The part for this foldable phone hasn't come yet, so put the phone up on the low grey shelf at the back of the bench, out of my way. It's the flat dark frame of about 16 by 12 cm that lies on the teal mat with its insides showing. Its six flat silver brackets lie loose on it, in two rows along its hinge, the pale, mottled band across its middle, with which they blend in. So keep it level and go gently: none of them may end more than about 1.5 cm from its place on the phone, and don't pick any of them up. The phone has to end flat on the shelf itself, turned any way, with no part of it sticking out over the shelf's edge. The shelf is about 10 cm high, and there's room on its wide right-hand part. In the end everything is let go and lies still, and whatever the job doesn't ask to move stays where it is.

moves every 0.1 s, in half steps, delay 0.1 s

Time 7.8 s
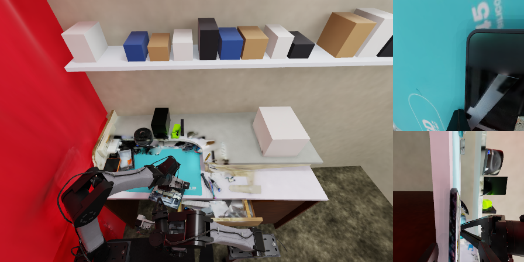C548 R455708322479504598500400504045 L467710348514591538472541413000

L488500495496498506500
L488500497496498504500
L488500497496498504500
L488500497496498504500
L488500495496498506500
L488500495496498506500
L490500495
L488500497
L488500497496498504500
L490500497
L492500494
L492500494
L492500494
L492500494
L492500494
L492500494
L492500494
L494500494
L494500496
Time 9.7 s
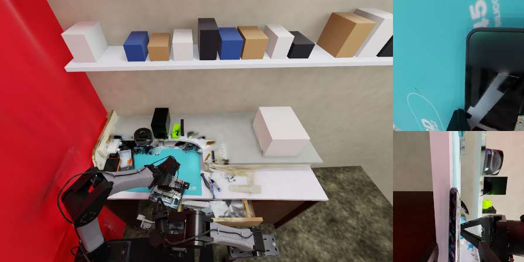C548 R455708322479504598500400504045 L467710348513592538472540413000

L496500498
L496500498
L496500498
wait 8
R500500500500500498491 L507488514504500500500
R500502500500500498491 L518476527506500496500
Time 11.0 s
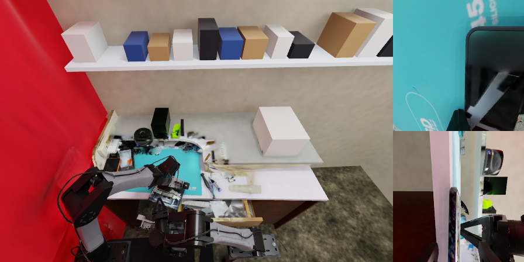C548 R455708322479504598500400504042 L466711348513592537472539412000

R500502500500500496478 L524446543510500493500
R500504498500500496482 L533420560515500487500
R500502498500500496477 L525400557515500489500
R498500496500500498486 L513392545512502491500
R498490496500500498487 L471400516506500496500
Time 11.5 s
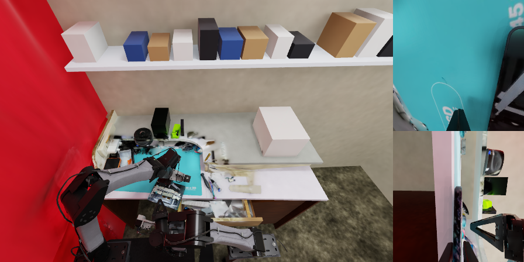C548 R455709322479504598499400504008 L468699354513591539474541413000

R498480496500500498492 L436410494502496498500
R502478496500500496493 L403418477502494498500
R506474496500500494493 L390426470502494498500
R506464496500500494493 L384436464502494498500
R506452498 L388436464502496496500
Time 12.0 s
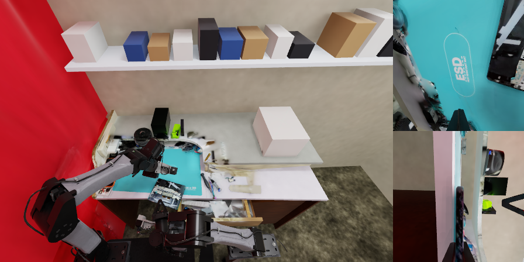C548 R455708322479505598496400504007 L446682351507591541481542411000

R502448498 L396426472504498494500
R498442498500500506493 L401414477508498494500
R494444498501500510493 L405420477508500494500
R494448498501500512493 L409424477508502494500
R496454498501500512493 L431436486508504494500
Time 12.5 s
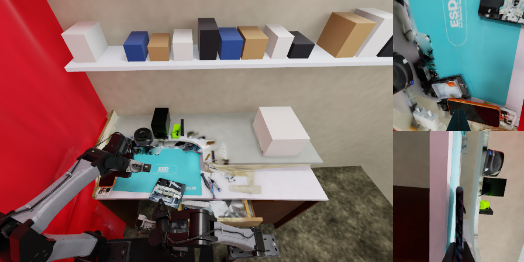C548 R456706322479506598493400504007 L420669345502591542490542410000

R496456498501500512493 L456450494508508494500
R492466498501500512493 L486488501500512494500
R486474497501500514493 L502520504492512494500
R486474499501500514493 L513518509496512494500
R486474499501500514493 L517514515500510494500
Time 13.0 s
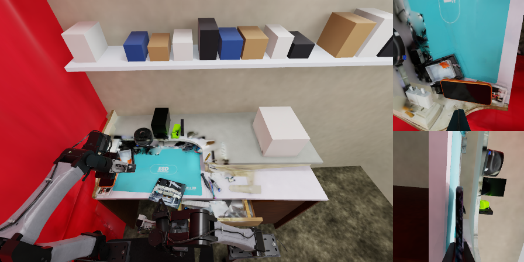C548 R456706322479506598493400504007 L411666341502592539490538408000

R488474499501500514493 L517508517502508494500
R490476497501500512493 L517506517504506494500
R490474497501500512493 L517506517504506494500
R490476499501500512493 L517506519504506494500
R490476499501500512493 L517506519504506494500
R490476497501500512493 L517506519504506494500
R490476497501500512493 L517506519504506494500
R490476499501500512493 L517506519506506492500
R490476499501500512493 L515504517506504494500
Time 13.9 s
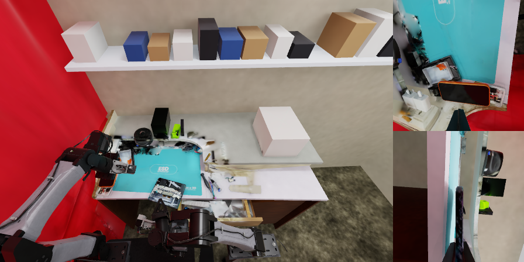C548 R456706322479506598493400504007 L412667341503593536488536408000

R490476499501500512493 L511500515506504494500
R490476499501500512493 L509496518508502496500
R490476497501500512493 L509496518508502496500
R490476499501500512493 L509496518508502496500
R492478498501500512493 L507496518508502496500
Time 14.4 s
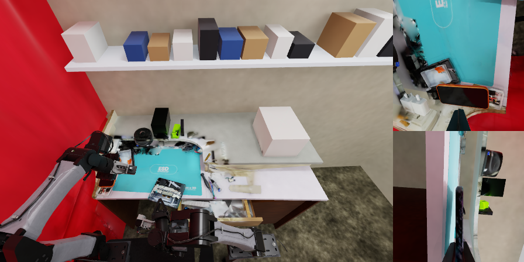C548 R455705322479506598494400504007 L412668341504593536488536407000

R494478498501500510493 L507496518508502498500
R494480498501500510493 L507496518508502498500
R494480498501500510493 L507496518508502498500
R494480498501500510493 L507496518508500498500
R494480498501500510493 L507496518508500498500
R494480498501500510493 L507496518508500498500
R494480498501500510493 L507496518508502498500
R494482498500500508493 L507496518508500498500
R496484498500500508493 L505496518508500498500
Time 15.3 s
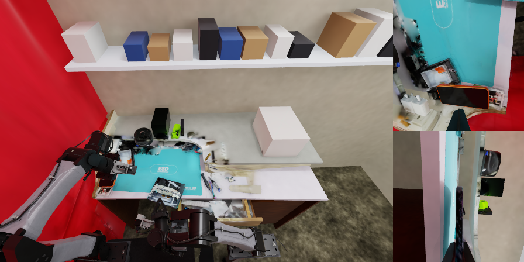C548 R455705321479505598496400504007 L413668341504593536488536408000

R498486498 L505498516506500498500
R498488500 L505498516506500498500
R500488500 L507498516506502498500
R500490500 L507498516506502498500
R500490500 L507496516506500498500
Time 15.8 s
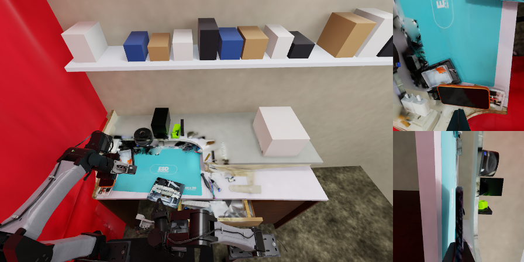C548 R454704321478504598498400504007 L413668341504593536488536408000

R500490500 L507496516506500498500
R500490500 L507496516508500498500
R500490500 L505496514508500498500
R500490500 L505496514508500498500
R500492500 L505494514506500498500
R500492500 L505494514508502498500
R500492500 L505494514508502498500
R500492500 L507494514508500498500
R500492500 L507494514508500498500
R500492500 L507494514506500498500
L505494514506500498500
L505494514506500498500
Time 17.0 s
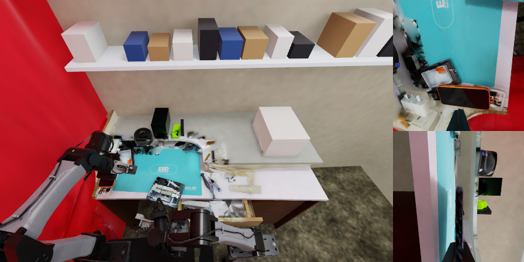C548 R454703321478504598499400504007 L413668341504593536488536408000

L505494514506500498500
L505494514508502498500
R502498504500498494493 L505494514506502498500
R502492506501494488493 L505494512506502498500
R503474510501490486493 L507494512506500498500
R503464516503488484493 L505494512506500498500
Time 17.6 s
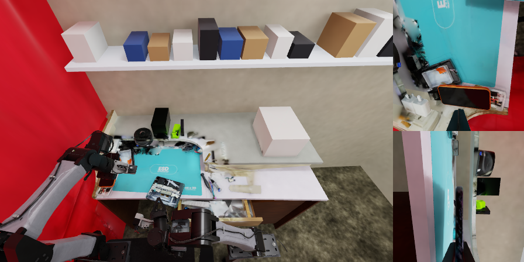C548 R454700321477504597498400504007 L413668342504593536488537408000

R503444524503484484493 L505496512506500498500
R506432532503482482493 L505494512506500498500
R518424541503480482493 L505496510506502498500
R524420543501478484493 L505496510
R538434542501476484493 L505496510
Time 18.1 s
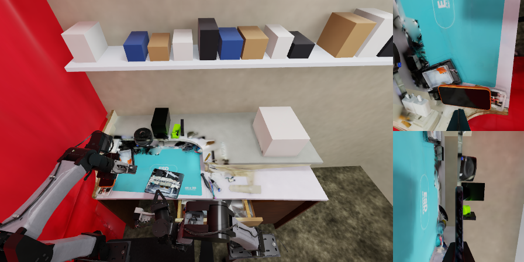C548 R457681326469502595498400501007 L413668342504593537488537408000

R548448539499476484493 L505496510
R564466537497474482493 L505496510
R574478536493472482493 L504496508
R582488532491472486493 L504498506
R584494527489472489493
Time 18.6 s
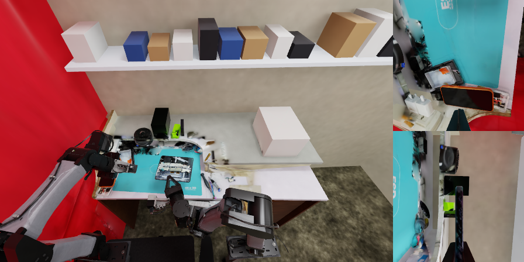C548 R474666335459502591496400501007 L413668343505592538488539409000

R581508522489470491493
R581516520488470493493
R581528514486468493493
R579534510486466495493
R574536504486464497493
